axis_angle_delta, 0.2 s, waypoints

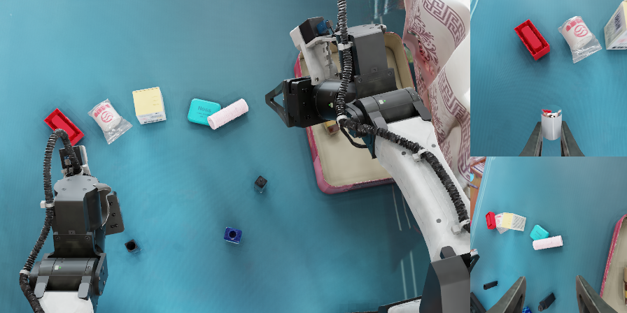R 365 -76 147, 35 57 -74, 30 -82 -49, 51. L 246 243 69, 61 13 -78, 14 -99 -5, 18. Camera 60 19 1058, 23 -1 -97, -6 -100 0

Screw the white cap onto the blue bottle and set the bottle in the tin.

right position: -2.5 9.2 3.0; rotation: 0.26 -0.60 0.75 23.1; gripper: 5.1
left position: 3.8 -4.2 5.0; rotation: 0.35 -0.56 -0.75 31.6; gripper: 0.5
